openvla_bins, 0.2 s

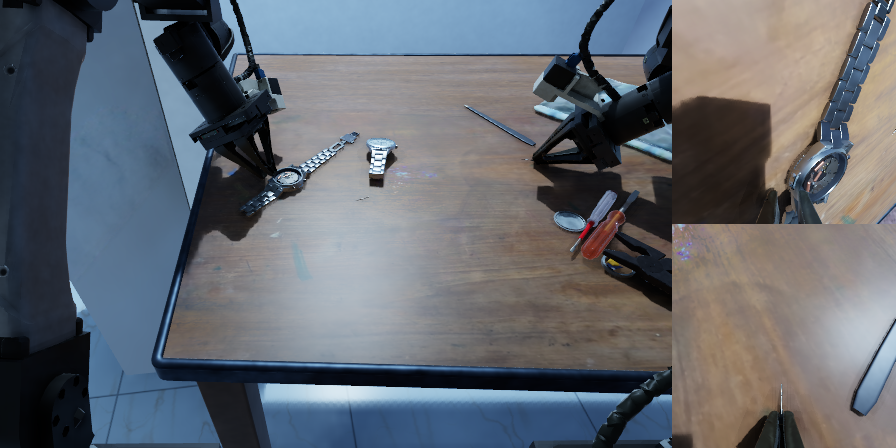R 295 -96 647, -66 34 67, 38 -62 69, 5. L -96 -74 610, 46 76 46, 83 -18 -53, 14. Camera 377, 1 -74 -67

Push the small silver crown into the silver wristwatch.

128 128 128 128 128 128 0 129 128 128 128 128 128 37
